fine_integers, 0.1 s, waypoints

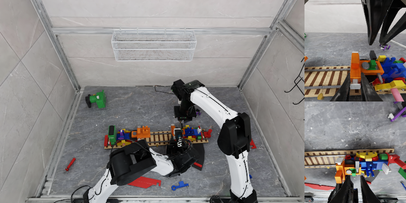R 376 -100 133, 1 1 -100, 4 -100 -1, 21. L 314 -58 78, 97 4 -26, 4 -100 0, 21. Camera -120 65 888, 64 -1 -77, 0 -100 1
37585,-9957,13284,-31330,-563,-134,2131,31396,-5811,7808,-24710,-467,-18957,2082

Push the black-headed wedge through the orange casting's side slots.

37282,-10257,13588,-31402,-521,10,2222,31427,-6694,7811,-24736,-582,-18969,1022
